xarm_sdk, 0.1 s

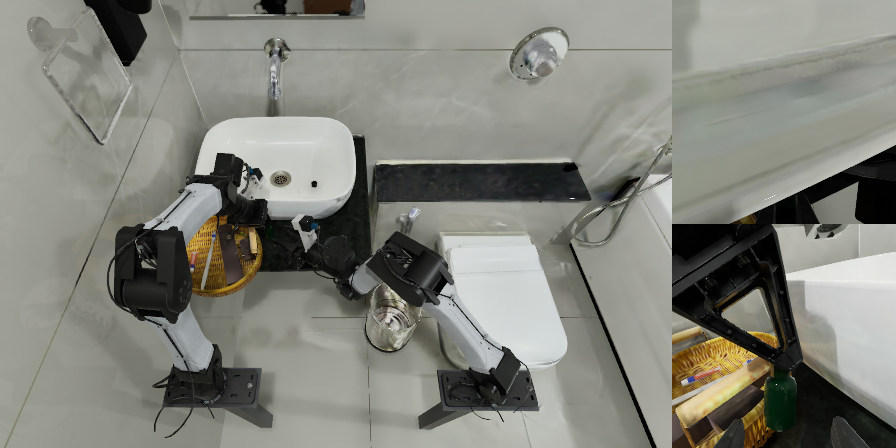R 365 180 78, 50 86 3, 85 -49 -20, 52. L 391 221 107, 28 -35 -89, -21 -93 30, 13. Camera -151 20 905, 56 1 -83, 1 -100 -1
right.set_servo_cartesian([364.5, 180.1, 78.1, -81.5, -78.4, -38.7])
right.set_gripper_position(464)
left.set_servo_cartesian([390.8, 221.4, 107.0, 161.5, -19.6, -6.3])
left.set_gripper_position(120)

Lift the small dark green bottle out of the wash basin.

right.set_servo_cartesian([364.6, 180.1, 78.1, -81.4, -78.4, -38.7])
right.set_gripper_position(463)
left.set_servo_cartesian([391.9, 219.7, 113.2, 161.4, -20.7, -6.6])
left.set_gripper_position(57)
